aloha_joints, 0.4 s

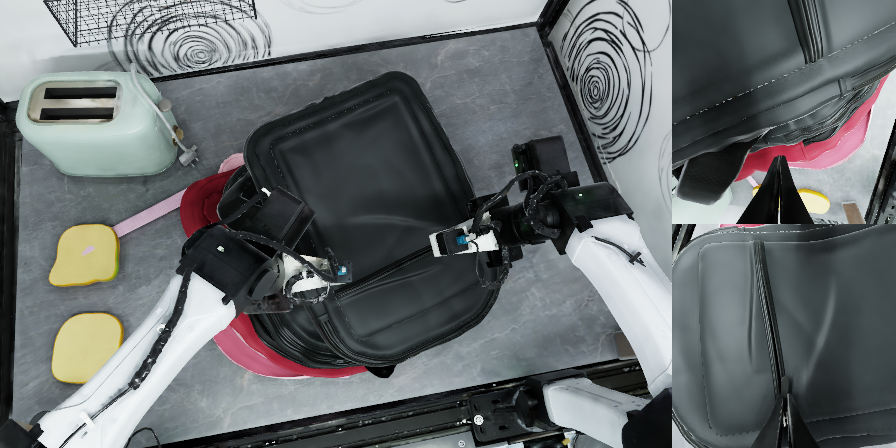R joints 0 80 58 -56 -29 -95, 274 -224 143, 20 47 -86, 96 8 27, 7. L joints -45 98 85 -66 -1 54, 257 62 159, 15 -12 -98, -98 12 -17, 0. Camera 76 8 894, 32 -6 -95, -18 -98 0
[-0.781, 1.708, 1.482, -1.160, -0.016, 0.944, 0.00, -0.005, 1.394, 1.020, -0.970, -0.499, -1.659, 0.07]

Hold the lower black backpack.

[-0.828, 1.605, 1.418, -1.086, -0.051, 1.100, 0.00, -0.178, 1.547, 1.174, -1.003, -0.538, -1.734, 0.00]
